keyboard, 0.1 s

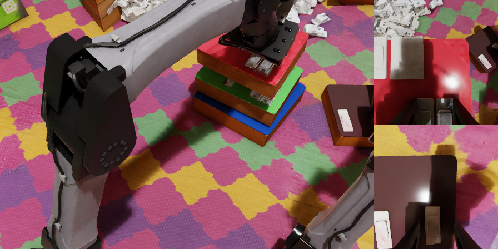R 428 641 440, 3 94 35, 100 -2 -3, 45. L 152 487 476, 33 86 40, 82 -6 -57, 46. Camera 710, 0 84 54, 100 0 0

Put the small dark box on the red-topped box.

L> d2 f3 x45
